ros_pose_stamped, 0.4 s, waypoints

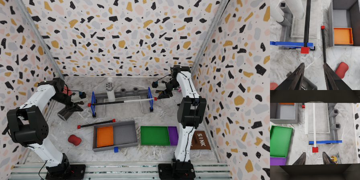R 411 -227 178, 2 57 -82, 99 10 9, 45. L 337 264 153, 9 -55 -83, -99 -14 -1, 46. Camera -128 -58 873, 64 -2 -77, -1 -100 1
right_pose: {position: {x: 0.4115, y: -0.2273, z: 0.1783}, orientation: {x: -0.629, y: -0.717, z: -0.231, w: 0.192}}
right_gripper: {position: 0.0453}
left_pose: {position: {x: 0.3371, y: 0.2640, z: 0.1532}, orientation: {x: 0.723, y: -0.626, z: 0.224, w: 0.188}}
left_gripper: {position: 0.0461}

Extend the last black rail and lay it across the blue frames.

right_pose: {position: {x: 0.4122, y: -0.2276, z: 0.1841}, orientation: {x: -0.628, y: -0.718, z: -0.236, w: 0.186}}
right_gripper: {position: 0.0458}
left_pose: {position: {x: 0.2975, y: 0.3115, z: 0.1198}, orientation: {x: 0.725, y: -0.622, z: 0.231, w: 0.187}}
left_gripper: {position: 0.0462}
